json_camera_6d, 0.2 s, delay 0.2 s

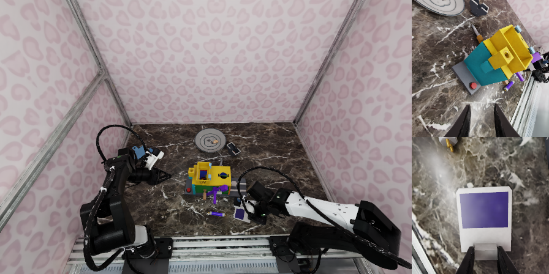R 206 359 817, -25 58 78, 32 -71 63, 23. L -172 172 790, 78 18 59, 59 6 -80, 29. Camera 874, 0 -66 -75
{"right": {"position": [0.206, 0.359, 0.817], "rotation": [-0.916, -0.401, 0.007, 0.315, -0.710, 0.630], "gripper": 0.023}, "left": {"position": [-0.172, 0.172, 0.790], "rotation": [0.179, -0.982, 0.062, 0.594, 0.058, -0.802], "gripper": 0.029}}

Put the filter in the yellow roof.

{"right": {"position": [0.228, 0.355, 0.784], "rotation": [-0.935, -0.339, 0.104, 0.319, -0.677, 0.664], "gripper": 0.000}, "left": {"position": [-0.172, 0.172, 0.790], "rotation": [0.179, -0.982, 0.061, 0.594, 0.058, -0.802], "gripper": 0.030}}
